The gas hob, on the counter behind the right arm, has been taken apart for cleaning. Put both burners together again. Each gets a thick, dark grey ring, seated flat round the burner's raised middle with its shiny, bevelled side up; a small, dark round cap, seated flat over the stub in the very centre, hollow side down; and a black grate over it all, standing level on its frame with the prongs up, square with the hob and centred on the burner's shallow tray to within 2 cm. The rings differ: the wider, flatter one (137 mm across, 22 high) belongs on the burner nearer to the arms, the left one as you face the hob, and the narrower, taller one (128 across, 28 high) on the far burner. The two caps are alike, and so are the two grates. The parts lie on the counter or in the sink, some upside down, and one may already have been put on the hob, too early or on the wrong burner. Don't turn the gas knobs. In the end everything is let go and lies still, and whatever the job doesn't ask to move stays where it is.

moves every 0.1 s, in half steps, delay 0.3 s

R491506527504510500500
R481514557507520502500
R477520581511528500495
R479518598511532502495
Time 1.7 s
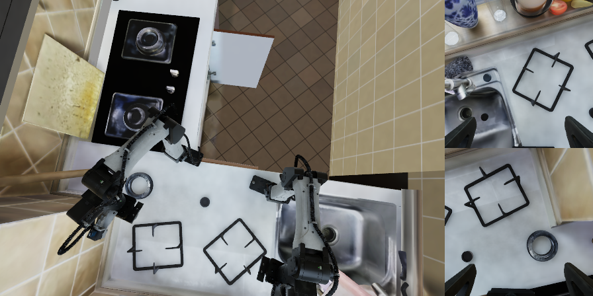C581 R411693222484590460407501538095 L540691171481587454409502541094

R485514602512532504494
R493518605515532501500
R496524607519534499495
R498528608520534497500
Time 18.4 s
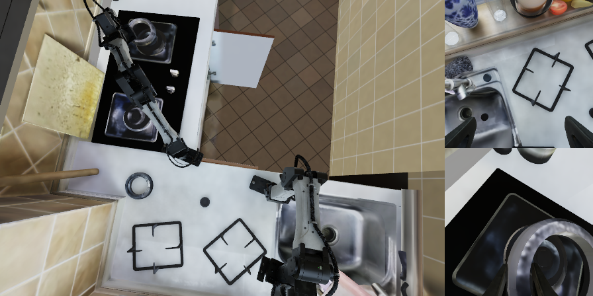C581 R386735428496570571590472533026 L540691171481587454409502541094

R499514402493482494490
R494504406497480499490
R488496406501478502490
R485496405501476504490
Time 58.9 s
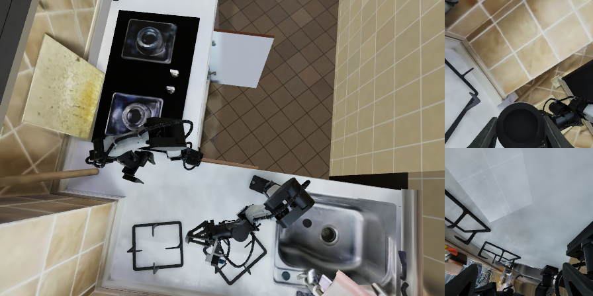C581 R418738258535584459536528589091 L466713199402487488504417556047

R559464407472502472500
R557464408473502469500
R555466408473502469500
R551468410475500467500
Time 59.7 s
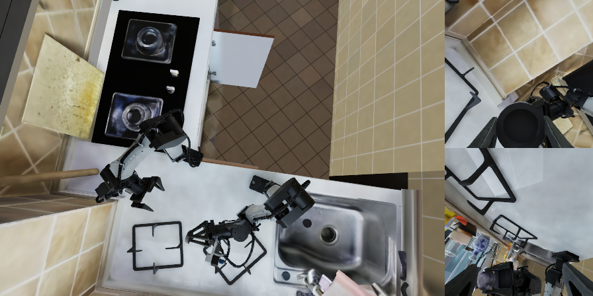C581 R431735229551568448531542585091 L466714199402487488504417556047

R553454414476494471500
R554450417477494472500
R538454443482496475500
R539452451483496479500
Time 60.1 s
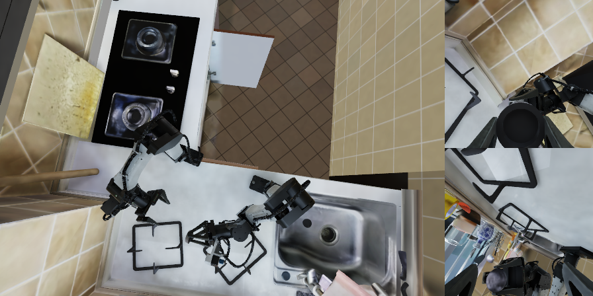C581 R438734215560559445530547583091 L466714199402487488504417556047

R540450459486496480500
R546448459484494480500
R539454472487494482500
R534456483490496485500
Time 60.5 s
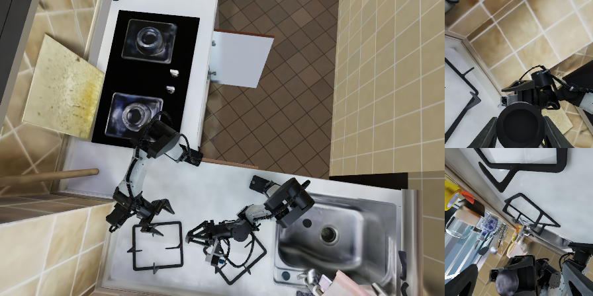C581 R443732206565552444531550581091 L466714199402487488504417556047

R536458493492498486500
R540458498495496487500
R537460503495496487500
R534460506494498489500
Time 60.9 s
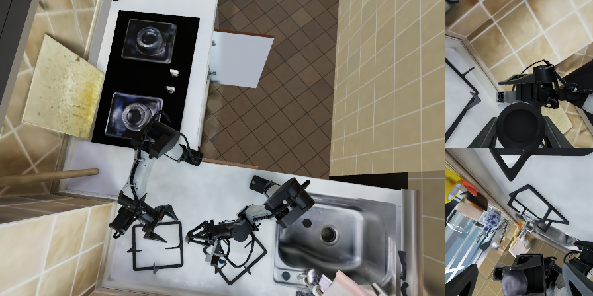C581 R447729201567548443531552580091 L466714199402487488504417556047

R533460507493498492500
R533460509493498492500
R531462508493498494500
R523470510495498493500
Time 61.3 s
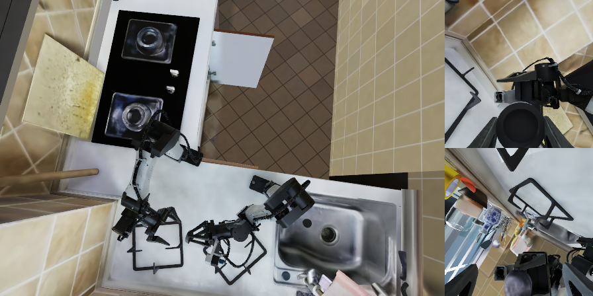C581 R451728199568546443532551580091 L466714199402487488504417556047

R517474511496498495500
R513478512496498495500
R513478512496498495500
R513478512496498495500
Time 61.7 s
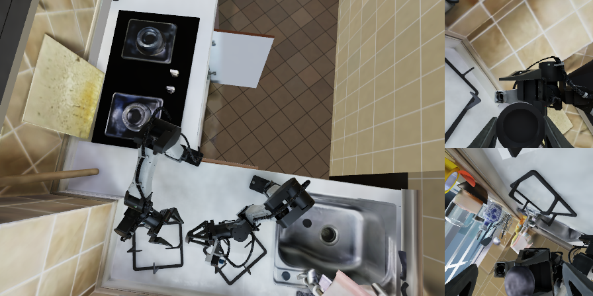C581 R454726198569544443532552579091 L466714199402487488504417556047

R513478512496498495500
R513480512496498495500
R512484508
R508492505
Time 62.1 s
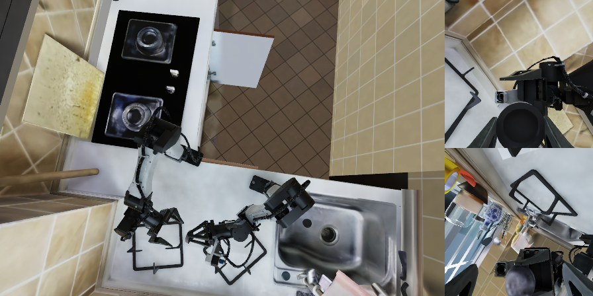C581 R454725199569544443533552579091 L466714199402487488504417556047

R508496503
R505498502
hold
hold
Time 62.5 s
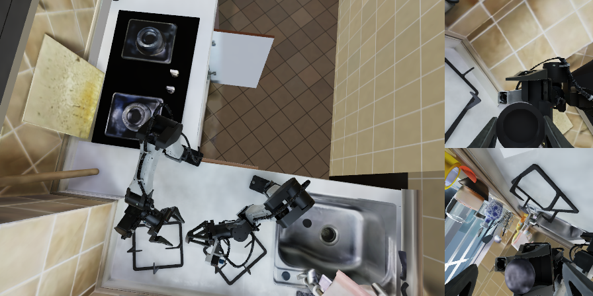C581 R455723200570543442533552579091 L466714199402487488504417556047

hold
hold
hold
R516490496
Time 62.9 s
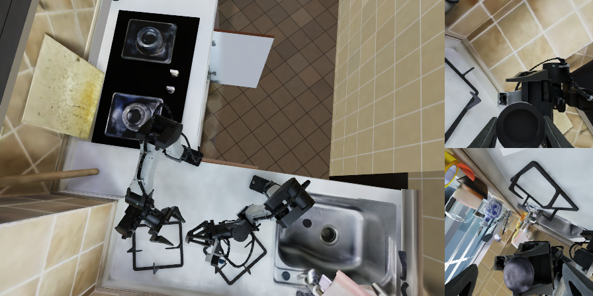C581 R455723200571542443533552579091 L466714199402487488504417556047

R529484493
R535480491499500498500
R517488489
R508494488501508502500
R507498489503508503500
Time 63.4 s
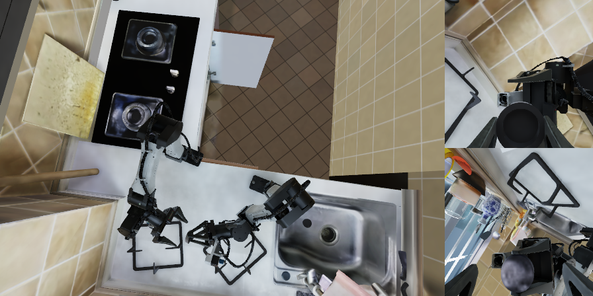C581 R460721200573540444531552579091 L466714199402487488504417556047

R509498490502508506500
R507498489500508506500
R504500488500510506500
R504502488503510507500
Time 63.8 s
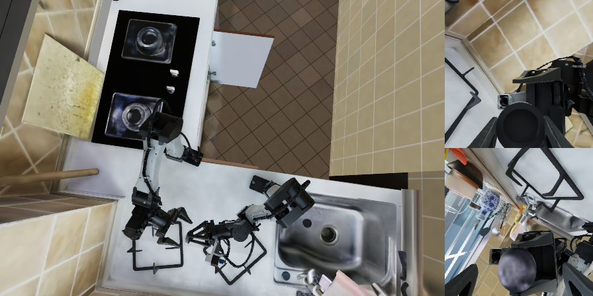C581 R464719200574539445532552580091 L466714199402487488504417556047

R504500488503510507500
R498500488501510508500
R491502486500510506500
R487502488498510507500
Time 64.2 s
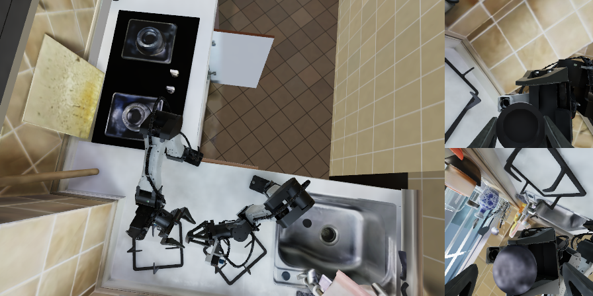C581 R467718200575539446532551580091 L466714199402487488504417556047

R487506488500508506500
R488506490500508506500
R488506490500508506500
R488504492500508506500
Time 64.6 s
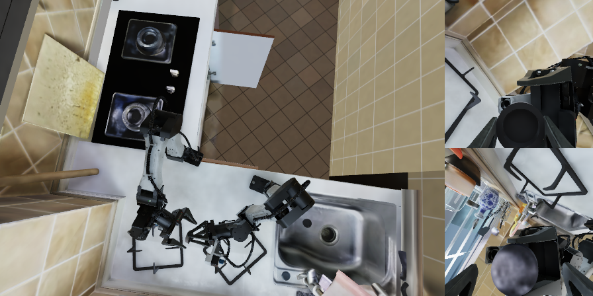C581 R468717199574539445532551580091 L466714199402487488504417556047

R491504493500506504500
R494502496
hold
hold
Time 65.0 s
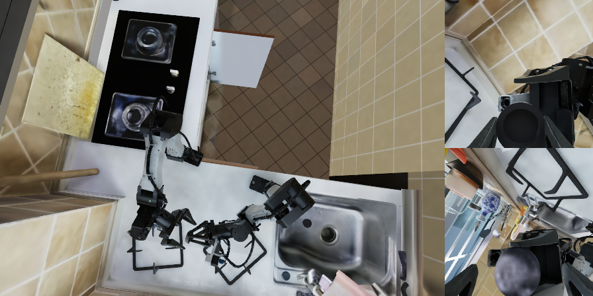C581 R467718198572541443533551579091 L466714199402487488504417556047

hold
hold
R501500502500498500460
R501500502500498500460
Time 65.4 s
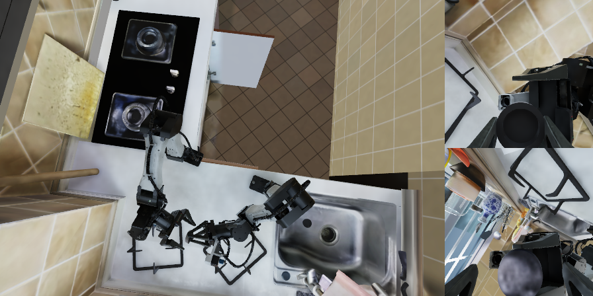C581 R466718198571541442534552578091 L466714199402487488504417556047

R501500502500498500460
R501500502500498500460
R501500502500498500460
R503500501500498500460
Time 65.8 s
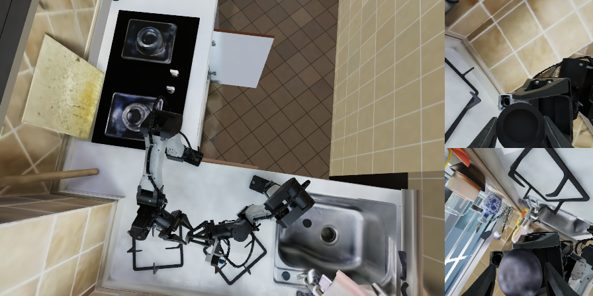C581 R466718198571541442534552578050 L466714199402487488504417556047

R503500501500498500460
hold
hold
hold
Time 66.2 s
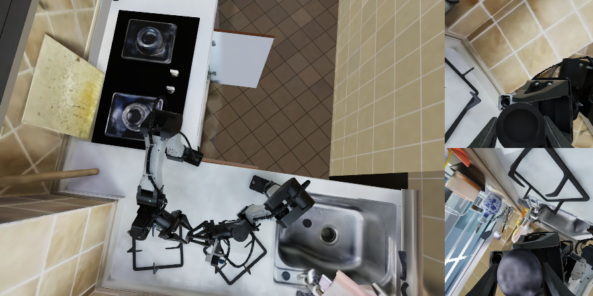C581 R466718198571541442534552578047 L466714199402487488504417556047

hold
L500500500500500500537
L502500499500500500537
L500500500500500500531
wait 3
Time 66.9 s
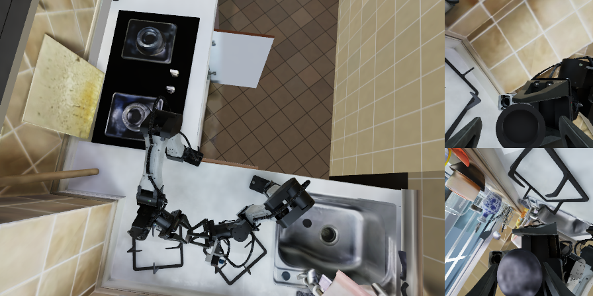C581 R466718198571541443533553578047 L466714199402487488504417556083

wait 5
R473502508 L529504504
R446508516 L558508506
R428512530503502501490 L583514509501500497500
R425512539502504506490 L593518508504500494500
R442510554506504511490 L590524506508500486500
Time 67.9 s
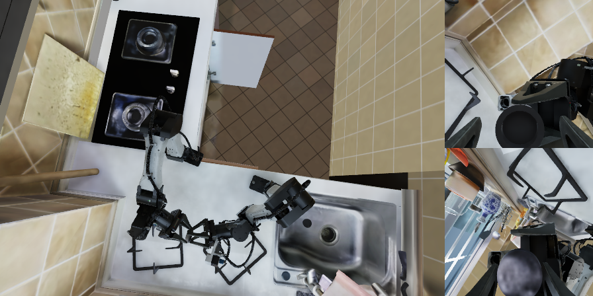C581 R465718199571541443533552579047 L467713199402487488504417556083

R450512566510504515490 L587538503515500477500
R459512578516506520490 L584560500524496467500
R462510585517508523490 L578584498532494460500
R462512591520510529490 L577602499539492455500
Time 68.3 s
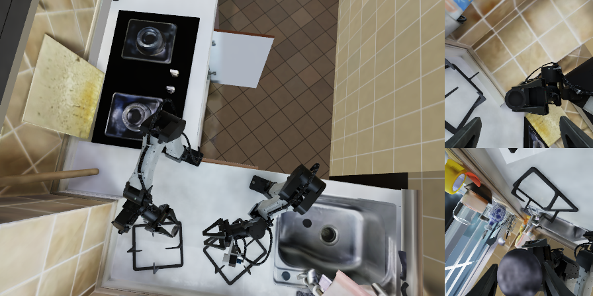C581 R451721204565545440538550578047 L482710198403484484503420560083

R463516593525512531490 L577614499545490455500
R461522594527512532490 L577614501548486456495
R462522596531510531490 L578606502545484461495
R460522597531510531490 L577592505542480465500
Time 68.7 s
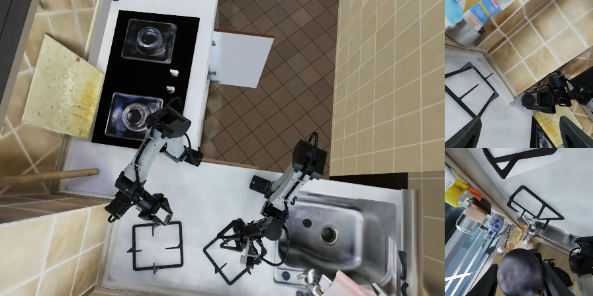C581 R444723215557555439538548579047 L496710195403494474489420559083

R462522598533510530490 L578584507538478466500
R466522601533508530490 L577580511537478469500
R466520603535508530490 L578576513535476469500
R464518603534506528490 L577574516534476472500
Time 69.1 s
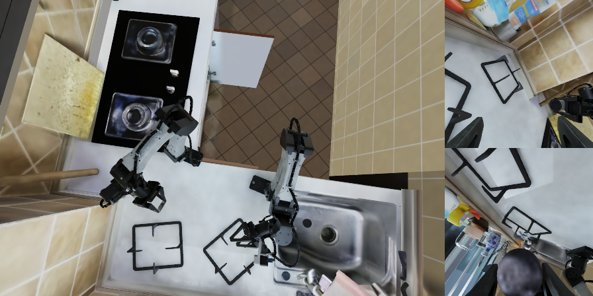C581 R436725227543569441539544580047 L509721192410515460467417545079

R466518603536506527490 L574570519535478474500
R469518604536506527490 L574566519533478475500
R473518602538504526490 L573566517534478476500
R471516605538504526490 L571566518533478479495
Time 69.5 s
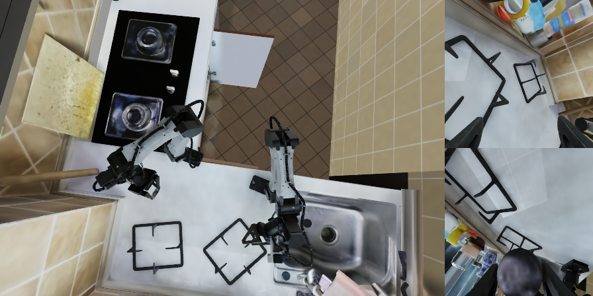C581 R428727240528580447541540582047 L524728189422532446447420529079

R471516605540504526490 L571566518533480479495
R471516605540504526490 L569564519532480482500
R473516604540504526490 L568562517530482484500
R476516605542504525490 L567562517528482485500
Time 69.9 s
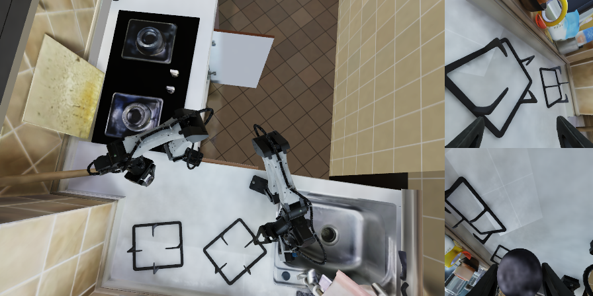C581 R420729253513589457543534584047 L537736188437548439434426510075

R476518605543504522490 L565560518527482487500
R476522605542504520490 L565558518525482488500
R473524604542506520490 L567558517526482490500
R471528605542506520490 L568558515524484489500
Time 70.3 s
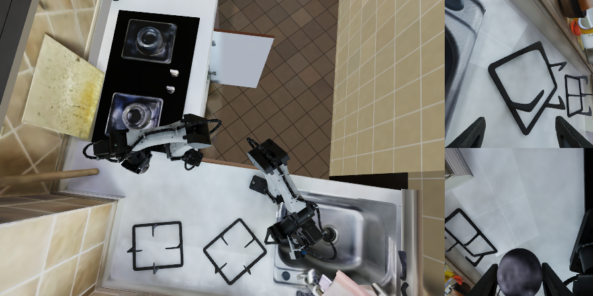C581 R414730267497595469545529585047 L550745188451561438426433492074

R469528604543506522490 L569556512524484489500
R465526605543506522490 L572556509523484487495
R463524606543506522490 L574554508520484486495
R460524607543506524490 L576556508521482488500
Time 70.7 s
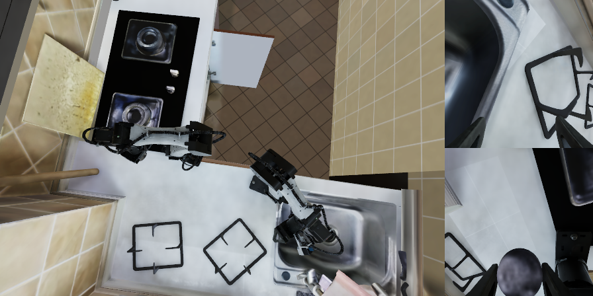C581 R410731279488597481548522585047 L560753189461570441425438477074

R460522607543506524490 L574556510523482487500
R458518608543506524490 L574556508524482489500
R456514609543508524490 L576558508524482489500
R454512610544508526490 L576560509525480488500
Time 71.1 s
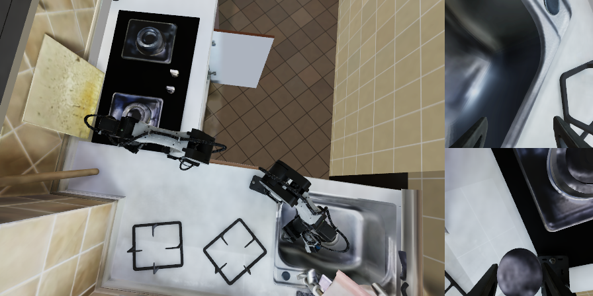C581 R405734294476597498552515584047 L573762190472580446424448462070

R454512610544510526490 L575562512526480490500
R454512610544510526490 L573562513528478489500
R453508612544510526490 L574564515528476489500
R452510615545512528490 L570564516531474490500
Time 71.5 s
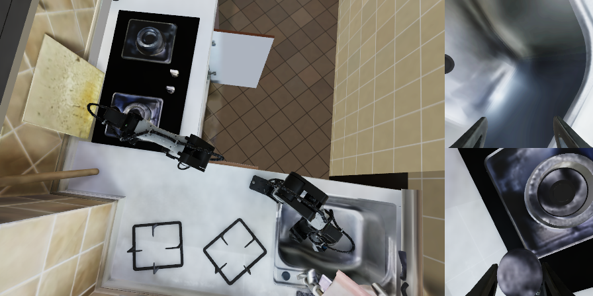C581 R400737307465593512555510583047 L585771190483587453423459452070

R452510617543512529490 L572566520531472490500
R459522606542512527490 L571568522532472490500
R462530596540510526490 L569570523534472489500
R469544570534508521490 L564576527534472489500
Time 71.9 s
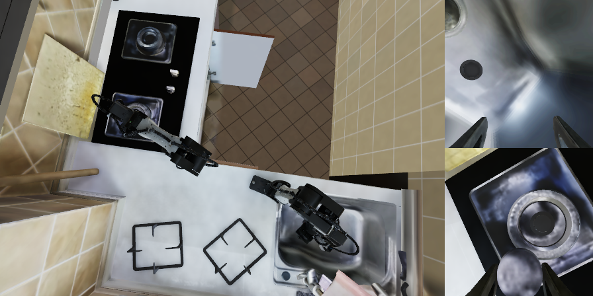C581 R395740319456586525558506581047 L597779189494592462424471442070

R476552554528506517490 L557578527534474489500
R480526542525504514490 L532560528526480494500
R483498541522506513490 L521560528522482496500
R485476538522506513490 L514558525520484497500
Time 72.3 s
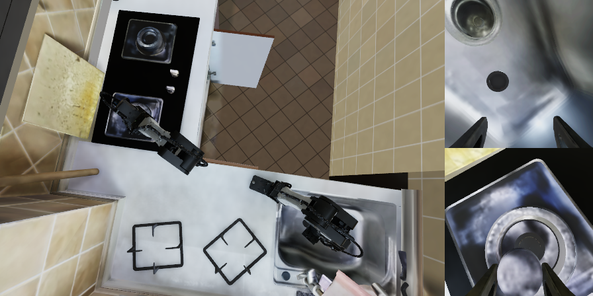C581 R392750328451580534561503579047 L609788189505596474429485431070

R491478533519506510490 L511566524521486498500
R497486527515506507490 L500552523518490502500
R501488525515506505490 L492546524514492503500
R502492521512506504490 L487542522511492507500
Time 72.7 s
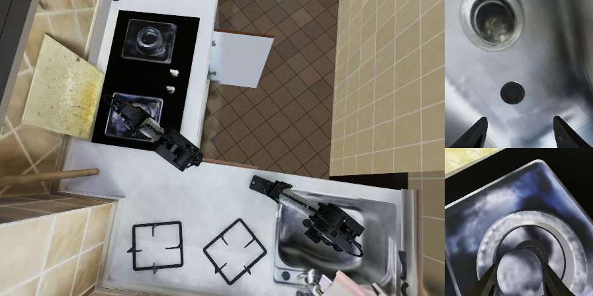C581 R390753329448577536560503580047 L616795190512597481433494426070

R502494516509504501490 L483548523512494508500
R502494510507504502490 L480546525510494509500
R500496506 L480544525510494509500
L480540525510494509500
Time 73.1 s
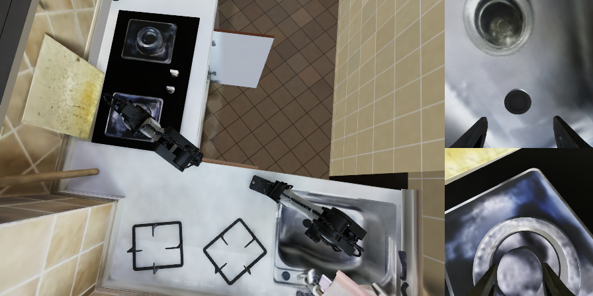C581 R389752331447575540561501579047 L618800190515597483435497424070

L478542526512494508500
L478542526512494510500
L478536526510496509500
L476530526510496509500
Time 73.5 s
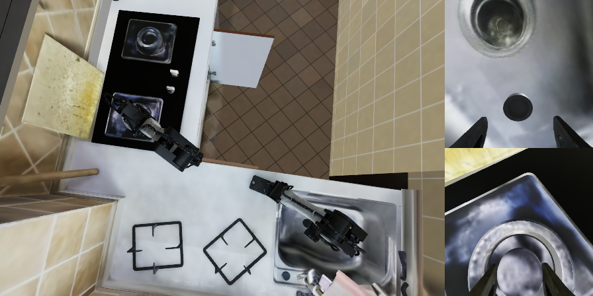C581 R390752333447573543562499578047 L618803190516597483435497424070

L474524527511496511500
L471526530512496510500
L469526531513496512500
L469526531513496512500
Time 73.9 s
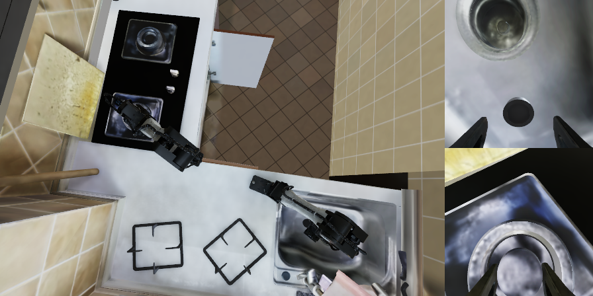C581 R390752333447573543563499578047 L619805189517597483435498424070

L470522528511496513500
L475516524510496509500
L481508518507498508500
L484506515507498506500
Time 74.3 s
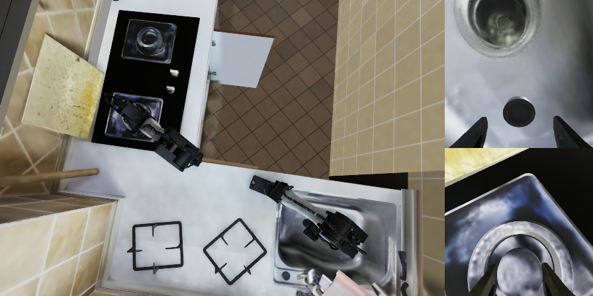C581 R390752333447573543563499578047 L618806190516598484436498423070

L485506512504500505500
L490504508
L493502505
hold
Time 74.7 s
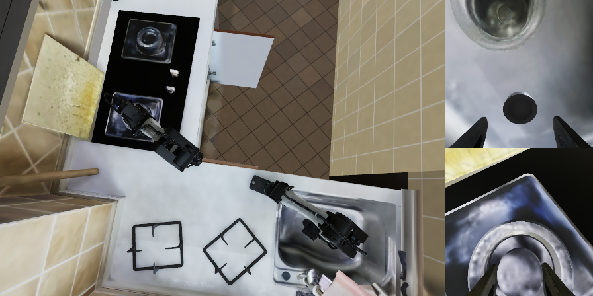C581 R390752333447573543563499578047 L617807192514598487437499423070

hold
hold
R502508499499500496490 L500514500
R504514499496500495490 L500526500
